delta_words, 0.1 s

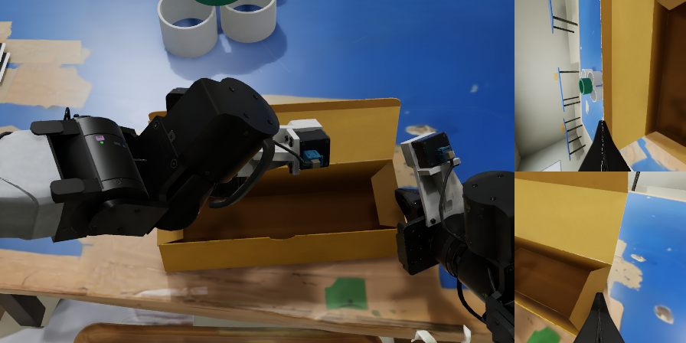R 164 663 372, -35 51 78, 91 0 41, 0. L -36 542 405, 21 52 83, 0 84 -54, 0. Camera 742, -1 85 53, 100 1 0

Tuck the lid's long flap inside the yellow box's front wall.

R right 1 down 8 near 4 tipnear 1 tipright 1 L right 5 up 1 away 16 tipaway 3 ccw 1 open 1
